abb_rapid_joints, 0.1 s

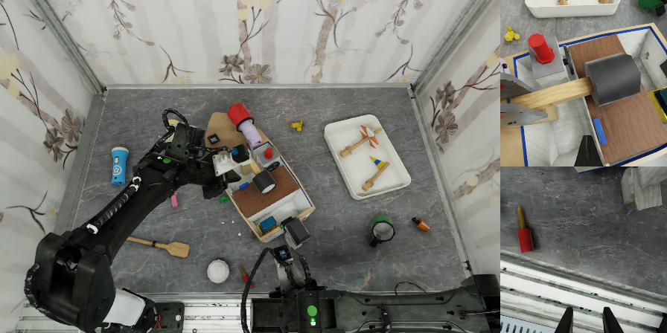R joints 90 81 61 -62 19 72, 52 -56 100, 30 5 -95, 30 -95 4, 26. L joints -22 92 67 -33 37 45, 323 72 149, 15 -70 -69, -98 -20 -2, 0. Camera 2 36 858, 45 0 -89, 0 -100 0
T_ROB_R: MoveAbsJ [89.9,81.3,60.9,-62.2,18.7,71.5], vmax, fine, tool0;
T_ROB_R: g_MoveTo 26.1;
T_ROB_L: MoveAbsJ [-21.8,92.2,66.6,-32.5,37.1,45.1], vmax, fine, tool0;
T_ROB_L: g_MoveTo 0.0;

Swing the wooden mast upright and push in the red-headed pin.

T_ROB_R: MoveAbsJ [89.6,88.3,65.5,-54.6,19.9,64.5], vmax, fine, tool0;
T_ROB_R: g_MoveTo 26.7;
T_ROB_L: MoveAbsJ [-21.6,92.8,59.4,-15.1,38.6,36.2], vmax, fine, tool0;
